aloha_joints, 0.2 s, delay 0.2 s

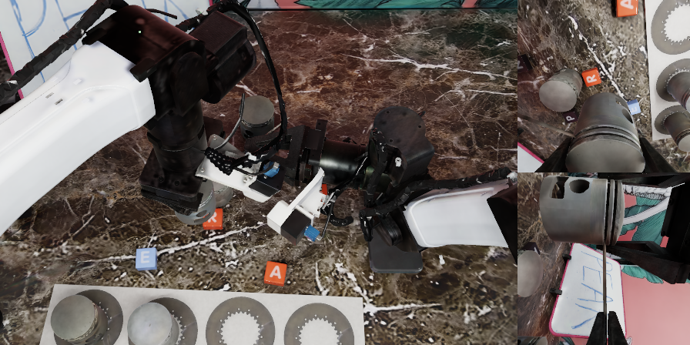R joints 28 111 46 65 -51 -93, 343 20 156, 22 98 -1, -4 2 100, 2. L joints -36 108 103 -85 -2 68, 283 100 160, -1 3 -100, -97 26 1, 57. Camera 5 0 713, 48 2 -88, 1 -100 -2
[-0.625, 1.882, 1.789, -1.486, -0.034, 1.178, 0.62, 0.484, 1.940, 0.798, 1.129, -0.885, -1.630, 0.02]

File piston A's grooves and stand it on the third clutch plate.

[-0.625, 1.878, 1.780, -1.477, -0.016, 1.181, 0.18, 0.478, 1.943, 0.799, 1.129, -0.892, -1.629, 0.00]
